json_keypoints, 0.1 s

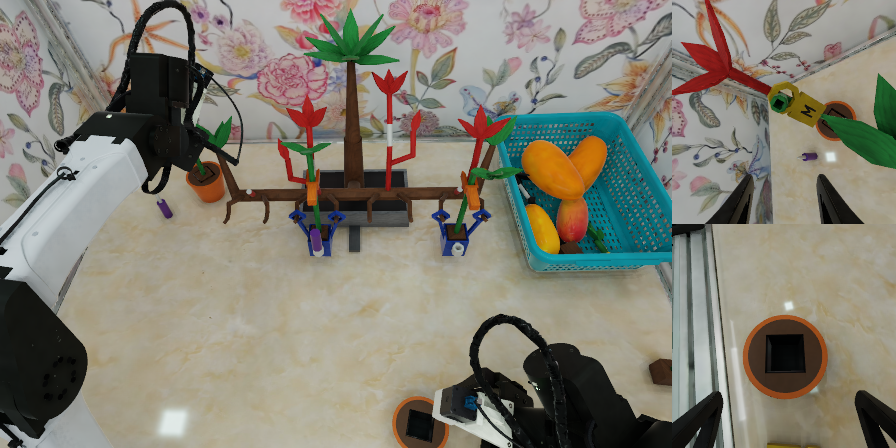R 118 -122 87, 17 68 -71, 97 -23 2, 92. L 520 320 245, 71 39 -59, -9 -78 -62, 47. Camera -2 -1 710, 59 7 -80, 4 -100 -5
{"right": {"points": [97.4, -204.4, 171.8, 63.2, -109.5, 85.9, 172.6, -135.1, 87.6]}, "left": {"points": [435.5, 273.4, 316.2, 517.2, 293.9, 224.5, 523.1, 346.1, 265.7]}}

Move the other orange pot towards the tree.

{"right": {"points": [96.6, -204.9, 171.1, 59.8, -111.4, 84.6, 169.8, -137.1, 83.8]}, "left": {"points": [435.5, 273.8, 322.0, 517.7, 294.6, 230.6, 522.9, 347.7, 272.5]}}
